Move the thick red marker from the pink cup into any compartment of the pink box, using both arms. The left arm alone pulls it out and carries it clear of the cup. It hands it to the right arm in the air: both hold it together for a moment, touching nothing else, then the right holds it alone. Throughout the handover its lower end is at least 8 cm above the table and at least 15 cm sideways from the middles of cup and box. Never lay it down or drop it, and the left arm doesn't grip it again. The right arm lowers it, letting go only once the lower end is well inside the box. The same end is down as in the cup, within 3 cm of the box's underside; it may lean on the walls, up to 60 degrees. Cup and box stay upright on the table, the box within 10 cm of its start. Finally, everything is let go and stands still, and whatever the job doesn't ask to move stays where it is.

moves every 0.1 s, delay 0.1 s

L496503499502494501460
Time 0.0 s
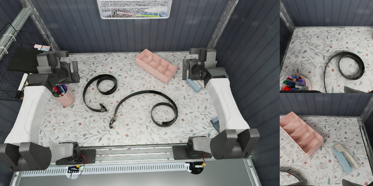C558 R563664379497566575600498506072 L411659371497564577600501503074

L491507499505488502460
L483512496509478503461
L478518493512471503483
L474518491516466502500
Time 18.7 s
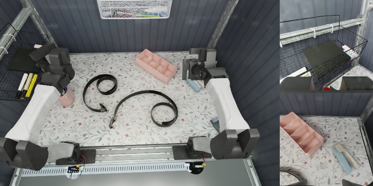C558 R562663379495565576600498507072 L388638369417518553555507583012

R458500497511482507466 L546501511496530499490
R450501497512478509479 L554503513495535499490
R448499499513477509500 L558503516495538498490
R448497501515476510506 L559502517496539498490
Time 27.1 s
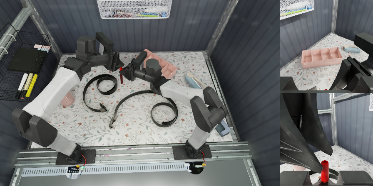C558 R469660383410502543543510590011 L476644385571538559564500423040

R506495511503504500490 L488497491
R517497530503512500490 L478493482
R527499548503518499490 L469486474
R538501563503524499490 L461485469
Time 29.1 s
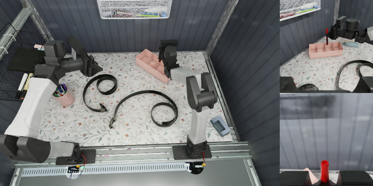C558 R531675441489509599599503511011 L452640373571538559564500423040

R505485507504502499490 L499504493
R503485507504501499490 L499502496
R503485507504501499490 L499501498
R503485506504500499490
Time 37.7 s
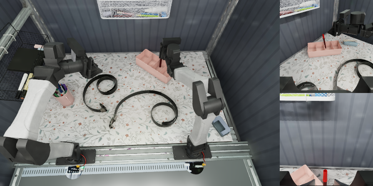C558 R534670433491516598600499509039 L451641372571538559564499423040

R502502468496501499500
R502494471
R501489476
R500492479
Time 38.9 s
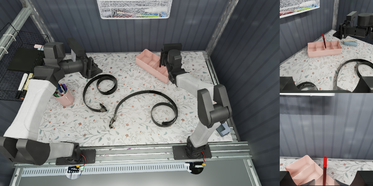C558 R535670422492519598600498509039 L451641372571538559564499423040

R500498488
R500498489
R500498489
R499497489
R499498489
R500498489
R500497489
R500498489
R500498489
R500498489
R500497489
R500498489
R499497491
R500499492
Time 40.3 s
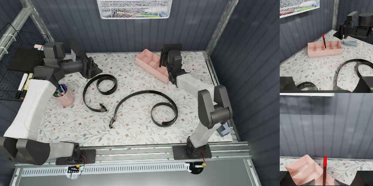C558 R535670421492518598600498509039 L451641372571538559564499423040

R500500492
R500500493
R500500493
R500499493
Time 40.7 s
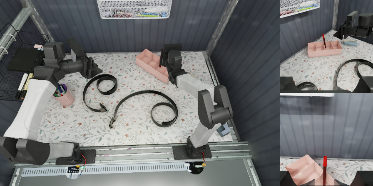C558 R535670421492518598600498509039 L451641372571538559564499423040

R500499493
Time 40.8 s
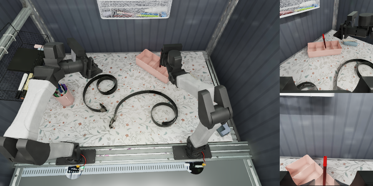C558 R535670421492518598600498509039 L451641372571538559564499423040

done
